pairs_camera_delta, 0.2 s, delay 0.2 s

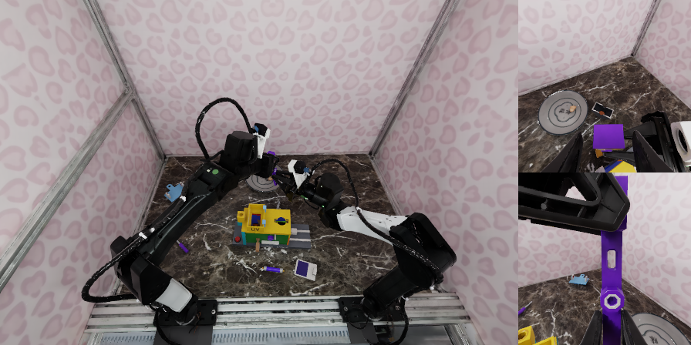R 61 9 783, -85 -43 31, 53 -68 50, 16. L 35 -45 722, 57 -22 79, 82 26 -51, 49. Camera 874, 0 -66 -75

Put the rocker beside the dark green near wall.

R: position x=+0 y=+0 z=+0 grip=-16 | L: position x=+3 y=-7 z=-3 rotation rx=+1.4 ry=+0.8 rz=-0.5 grip=+1
